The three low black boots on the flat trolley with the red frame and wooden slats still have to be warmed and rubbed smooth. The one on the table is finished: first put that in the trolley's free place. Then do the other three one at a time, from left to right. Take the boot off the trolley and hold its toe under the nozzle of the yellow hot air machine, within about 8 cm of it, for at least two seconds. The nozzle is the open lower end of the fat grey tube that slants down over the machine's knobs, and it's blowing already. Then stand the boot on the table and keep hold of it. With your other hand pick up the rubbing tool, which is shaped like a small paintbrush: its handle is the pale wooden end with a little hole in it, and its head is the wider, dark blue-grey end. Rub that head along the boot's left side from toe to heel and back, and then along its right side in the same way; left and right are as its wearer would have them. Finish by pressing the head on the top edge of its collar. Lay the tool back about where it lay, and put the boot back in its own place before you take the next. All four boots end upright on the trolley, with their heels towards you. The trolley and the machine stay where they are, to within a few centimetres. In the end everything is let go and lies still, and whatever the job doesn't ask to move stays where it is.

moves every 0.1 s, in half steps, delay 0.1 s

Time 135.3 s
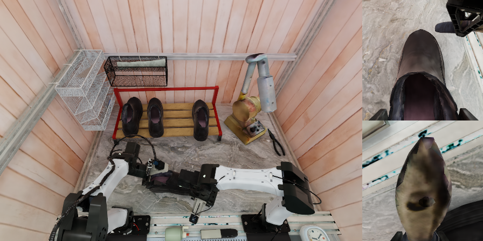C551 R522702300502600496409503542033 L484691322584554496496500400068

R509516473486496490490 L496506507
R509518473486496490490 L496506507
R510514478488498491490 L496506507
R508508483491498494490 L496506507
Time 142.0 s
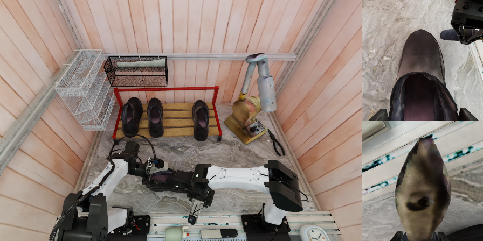C551 R522707299508599490409512539033 L484691323584554499498500400068

R503482486 L499506494
R506482485501502504490 L499506496
R502484490 L497506495
R499486496 L497506495
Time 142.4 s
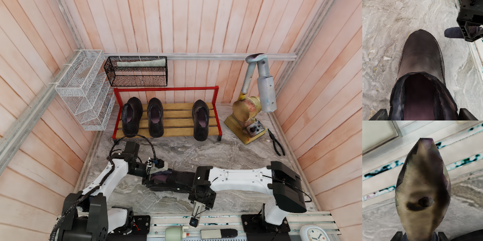C551 R523706296508599489408512538033 L484691323584554499498500400068

R498486500 L497506495
R498486501503504505490 L499506496
R498486501503504505490 L499506496
R498486501503504505490 L497506495
R498488501 L497506495
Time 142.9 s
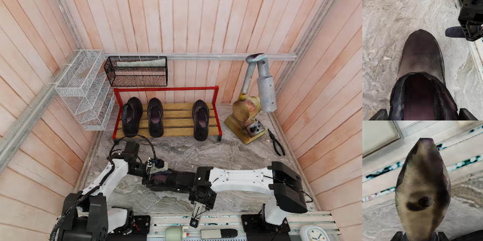C551 R523706296508599489409511539033 L484691323584554499498500400068

R500492500 L497506495
R500498500 L499506496
L499506494
L497506495
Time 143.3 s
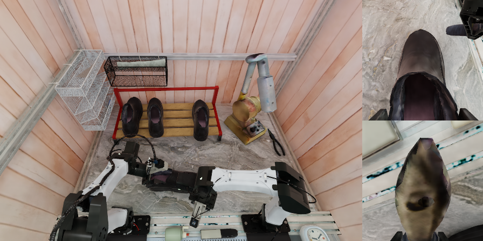C551 R523705296506599490409510540033 L484691323584554499498500400068

L497506495
R486492517513492497490 L497506495
R472482530524484493490 L499506496
R449458541536476496490 L499506496
R433444548541472500490 L497506495
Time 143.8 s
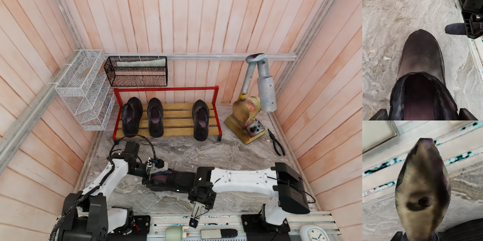C551 R521702297507600496408508538033 L484691323584554499498500400068

R426434550547468501490 L497506495
R421428553549466502490 L497506495
R417430554551464502490 L499506494
R417432556549462503490 L499506494
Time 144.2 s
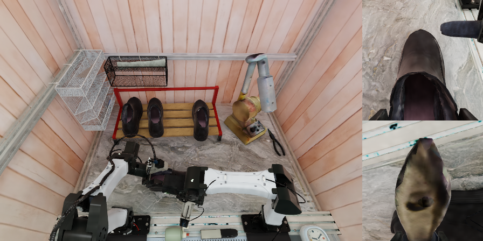C551 R507690303500598518403496524033 L484691323584554499498500400068

R418442558547466503490 L497506495
R415448562545468503490 L497506495
R418466560537474501490 L497506495
R420482559531478501490 L499506496
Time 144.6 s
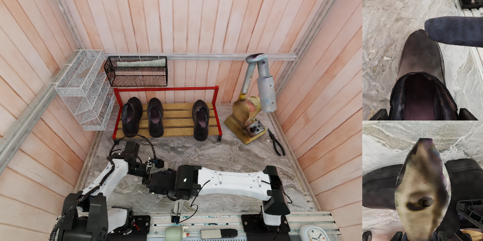C551 R495680309492593536401488508033 L484691323584554499498500400068

R433506550521486499490 L499506494
R442524544515490497490 L497506495
R454530528510494502490 L497506495
R465528518504498509490 L497506495
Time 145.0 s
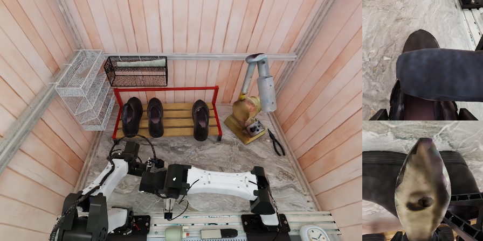C551 R487681313490591541401489500033 L484691323584554499498500400068

R482536508499498504490 L499506494
R498550501495498495490 L499506494
R505548497492498490490 L497506495
R510552492489498485490 L497506495
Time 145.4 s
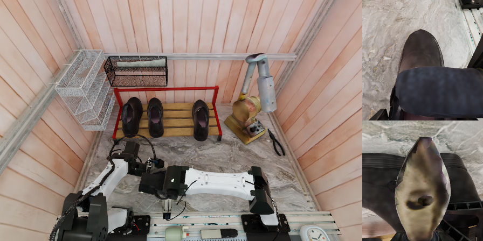C551 R485684313489590541401488499033 L484691323584554499498500400068

R512550493491498486490 L497506495
R513550489489498485490 L499506496
R515548489489498485490 L499506494
R514546491491498486490 L497506495
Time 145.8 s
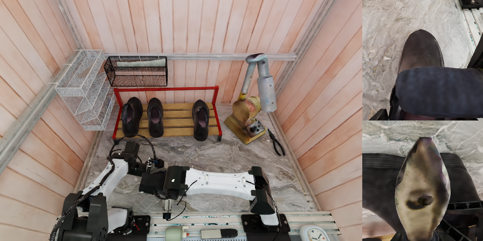C551 R485684313488590542401488499033 L484691323584554499498500400068

R514546491491498486490 L497506495
R514546491491498486490 L497506495
R516546492490498483490 L499506494
R516546494490498483490 L499506494
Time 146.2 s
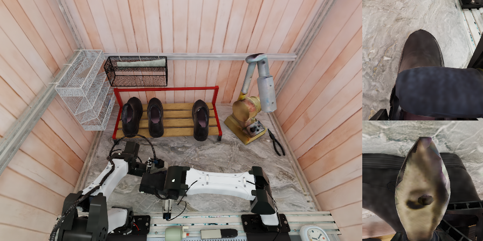C551 R485684313488590542401487499033 L484691323584554499498500400068

R516546494490498483490 L497506495
R516546492490498483490 L497506495
R516546492490498483490 L497506495
R514546491490498483490 L499506496
R516522494495500488490 L499506494
R515496496500502492490 L497506495
R523480473498514500490 L497506495
R531462450494526509490 L497506495
R527462439488552524490 L499506494
R516456444485572544490 L499506494
R509462461483588552490 L497506495
